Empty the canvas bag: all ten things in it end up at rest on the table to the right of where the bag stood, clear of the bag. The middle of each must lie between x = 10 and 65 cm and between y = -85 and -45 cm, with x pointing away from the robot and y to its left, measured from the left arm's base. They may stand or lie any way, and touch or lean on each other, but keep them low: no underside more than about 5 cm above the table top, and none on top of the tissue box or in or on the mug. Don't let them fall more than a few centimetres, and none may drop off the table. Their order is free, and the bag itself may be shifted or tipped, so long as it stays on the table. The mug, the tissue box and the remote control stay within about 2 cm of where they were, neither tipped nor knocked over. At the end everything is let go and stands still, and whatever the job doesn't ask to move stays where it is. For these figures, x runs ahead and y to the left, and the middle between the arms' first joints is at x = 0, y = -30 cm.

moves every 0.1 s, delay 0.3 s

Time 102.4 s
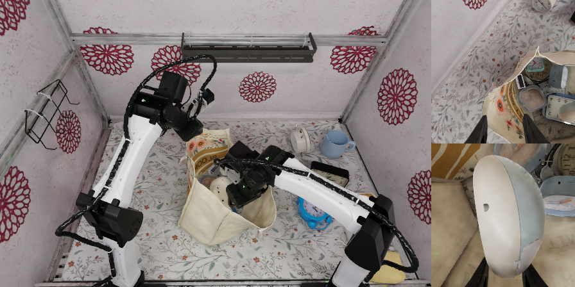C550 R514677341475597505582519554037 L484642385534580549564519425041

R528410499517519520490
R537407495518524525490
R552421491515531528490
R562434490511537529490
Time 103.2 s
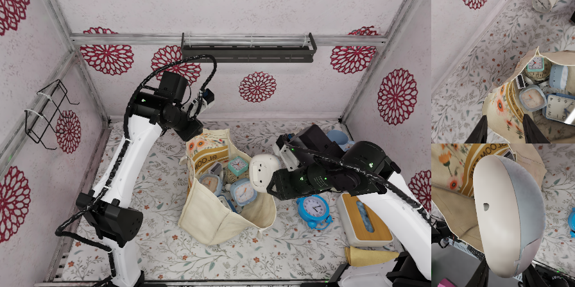C550 R540641331462587531592532523037 L484642385534580549564519425041

R539520513488548516490
R536525514487548515490
R530531515485547513490
R527532515485546512490
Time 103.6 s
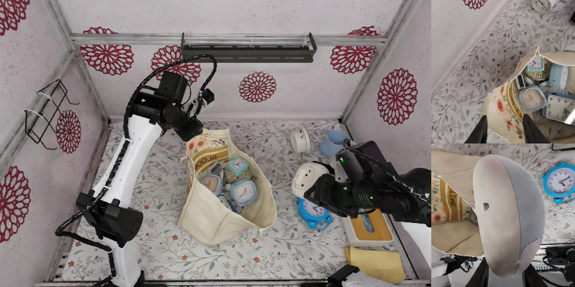C550 R562646326471588537585542468037 L484642385534580549564519425041

R523534516484545511490
R522538517483545509490
R519541518482544508490
R518546520480543506490
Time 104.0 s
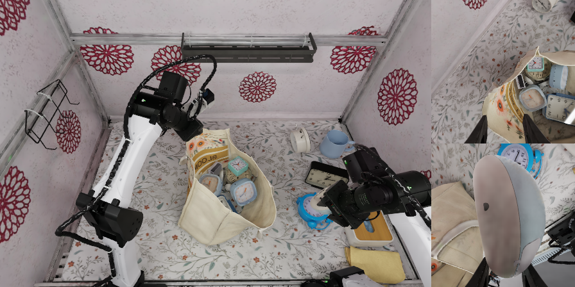C550 R574661325481595524553531421037 L484642385534580549564519425041

R516547520479540504490
R516547518479537503490
R514542514481529501490
R512536511484523501490
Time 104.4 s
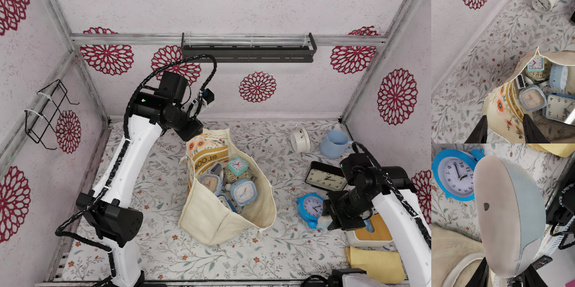C550 R580678323483598500510501401036 L484642385534580549564519425041

R508527513493514500490
R506521514500508500490
R504514515505504499490
R504510516507502500490
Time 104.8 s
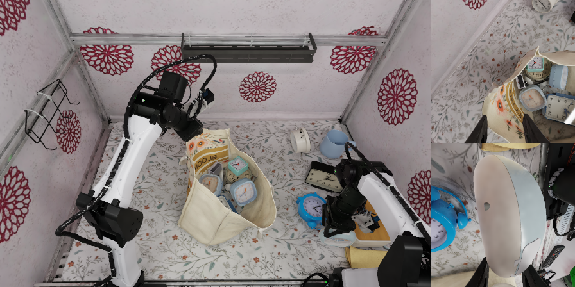C550 R584693322479595476481472406036 L484642385534580549564519425041

R504505515506501500490
R504502515506501500490
R504500514505501500490
R504500513505501500490
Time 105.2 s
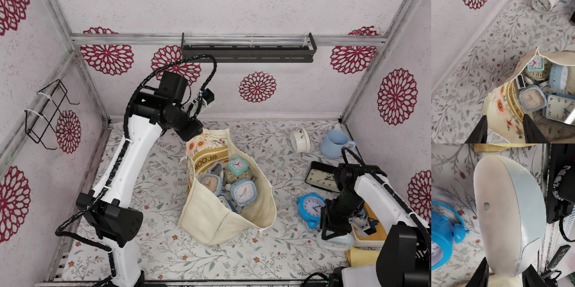C550 R584698322478594475477470407036 L484642385534580549564519425041

R504499512504501500490
R504499512504501500490
R503499510504501500490
R502498509504500500490
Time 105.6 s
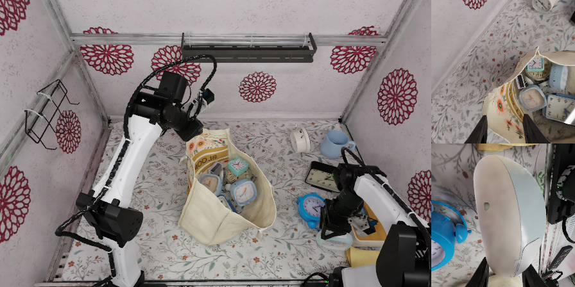C550 R584699323478594476477471407036 L484642385534580549564519425041

R501497507504499500490
R501497505
R501498503
hold
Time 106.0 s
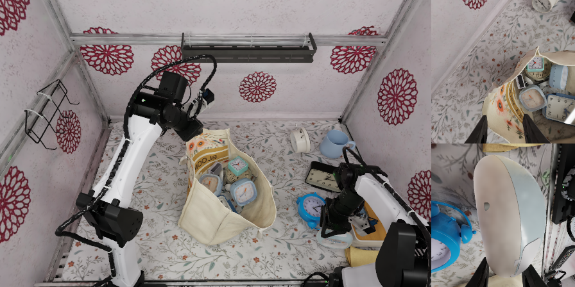C550 R585699324477595478476472407036 L484642385534580549564519425041

hold
hold
hold
R500499500500500500522 L498499500
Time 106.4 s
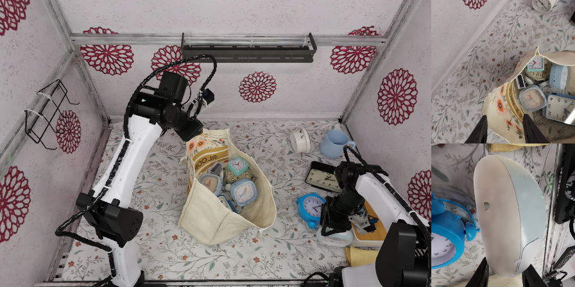C550 R585699326477595479476474406036 L484642385534580549564519425041

R500499500500500500522 L497499499
R500484499503491500515 L495498499
R500469498505482500500 L494497498
R492458498514469499500 L493497497
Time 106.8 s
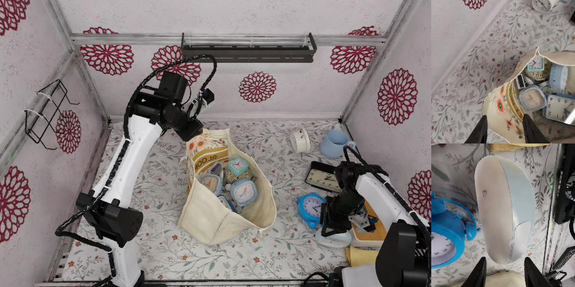C550 R585698326477595480477474406049 L484642385534580549564519425041

R485457495520460497500 L492496496
R477459491522454496495 L492496495
R476461493523452495500 L492495494
R476461499523452495494 L492494493
